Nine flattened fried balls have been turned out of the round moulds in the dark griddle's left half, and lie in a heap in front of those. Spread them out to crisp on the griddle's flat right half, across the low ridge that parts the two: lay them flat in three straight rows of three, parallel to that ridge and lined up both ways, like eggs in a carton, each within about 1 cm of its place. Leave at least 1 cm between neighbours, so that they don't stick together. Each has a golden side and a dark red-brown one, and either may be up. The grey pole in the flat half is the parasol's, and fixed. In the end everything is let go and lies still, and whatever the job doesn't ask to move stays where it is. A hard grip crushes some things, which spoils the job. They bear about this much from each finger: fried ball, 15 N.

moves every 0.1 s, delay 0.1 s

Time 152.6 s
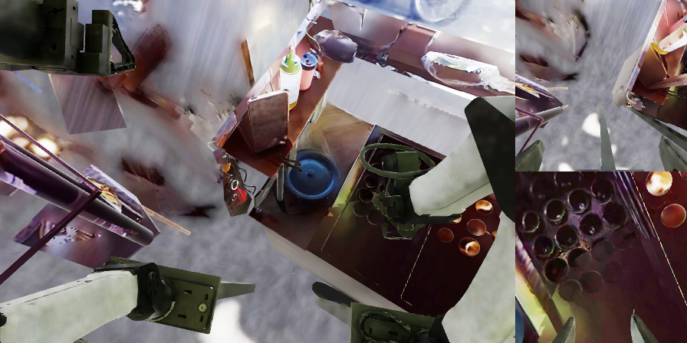C566 R573674298533592519554498416043 L449565317510589545599497483092

hold
hold
hold
hold
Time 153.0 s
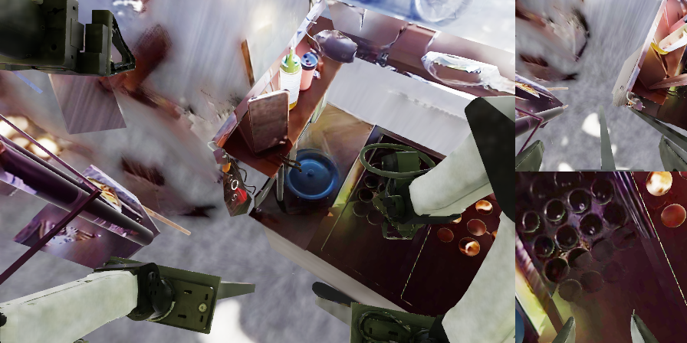C566 R573674298533592519554498416043 L449565317510589545599497484092

hold
hold
hold
hold
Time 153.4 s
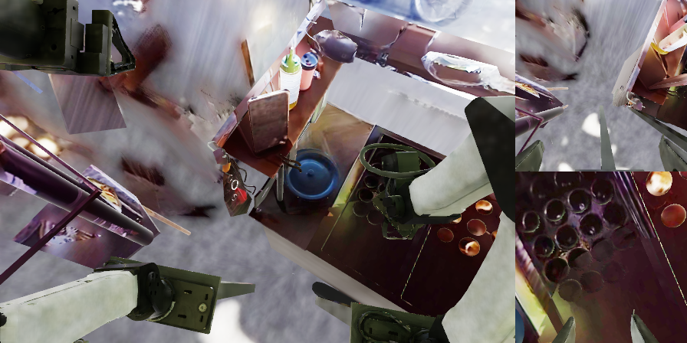C566 R573674298533592519554498416043 L449565317510589545599497484092

done
